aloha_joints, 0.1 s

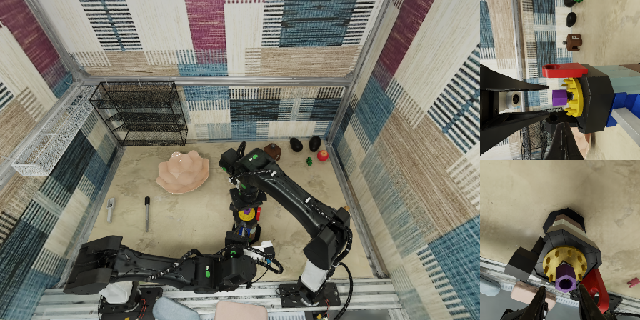R joints 44 97 104 -92 0 27, 227 -95 218, 5 5 -100, 28 -96 -3, 33. L joints -89 96 58 6 -70 59, 170 -80 198, 94 -27 -20, -19 5 -98, 0. Camera -132 -73 893, 64 -1 -77, -3 -100 -1
[-1.553, 1.675, 1.008, 0.104, -1.215, 1.032, 0.00, 0.764, 1.690, 1.814, -1.611, 0.007, 0.472, 0.36]

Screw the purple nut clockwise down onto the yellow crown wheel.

[-1.552, 1.676, 1.007, 0.117, -1.232, 1.024, 0.00, 0.764, 1.690, 1.814, -1.611, 0.007, 0.472, 0.36]
